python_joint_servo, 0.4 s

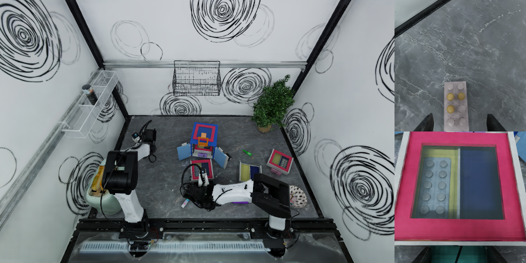R joints 72 109 59 -23 40 61, 217 17 29, 70 2 -72, 7 -100 4, 56. L joints -2 105 60 -15 -29 -41, 418 384 49, 42 49 -77, 76 -65 0, 52. Camera -126 52 888, 64 0 -77, 0 -100 1
right.servo_j([1.263, 1.908, 1.030, -0.404, 0.706, 1.069])
right.gripper.move(0.056)
left.servo_j([-0.033, 1.841, 1.042, -0.260, -0.506, -0.723])
left.gripper.move(0.052)

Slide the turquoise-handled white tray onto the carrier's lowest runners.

right.servo_j([1.260, 1.893, 1.035, -0.373, 0.777, 1.081])
right.gripper.move(0.041)
